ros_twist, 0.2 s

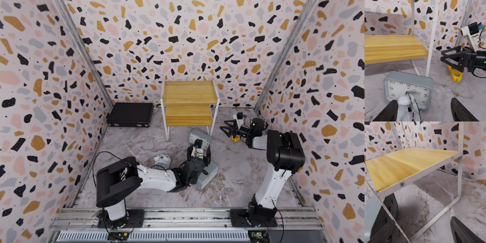R 460 -236 136, 55 82 -13, 81 -57 -17, 64. L 279 -79 185, 92 -37 -12, -35 -93 12, 66. Camera -110 27 807, 67 -1 -75, -1 -100 0

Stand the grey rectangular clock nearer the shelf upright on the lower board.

right_twist: {linear: {x: -0.206, y: 0.039, z: -0.141}, angular: {x: -0.13, y: 0.06, z: 0.13}}
right_gripper: {position: 0.066}
left_twist: {linear: {x: -0.225, y: 0.114, z: -0.080}, angular: {x: -0.03, y: 0.07, z: -0.54}}
left_gripper: {position: 0.076}
